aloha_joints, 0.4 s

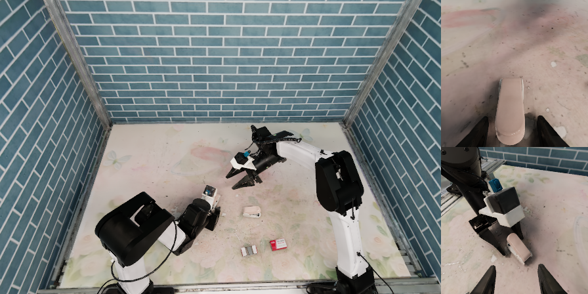R joints 24 129 101 -57 -64 -85, 340 16 117, -34 83 -43, 92 38 0, 45. L joints -40 100 20 45 -11 -8, 298 91 15, 74 -38 -56, -45 -89 1, 54. Camera -142 87 880, 64 -3 -77, -3 -100 2
[-0.704, 1.754, 0.357, 0.786, -0.196, -0.144, 0.58, 0.425, 2.250, 1.763, -1.000, -1.121, -1.485, 0.48]

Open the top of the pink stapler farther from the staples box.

[-0.701, 1.756, 0.355, 0.787, -0.187, -0.138, 0.59, 0.425, 2.250, 1.763, -1.000, -1.121, -1.485, 0.49]
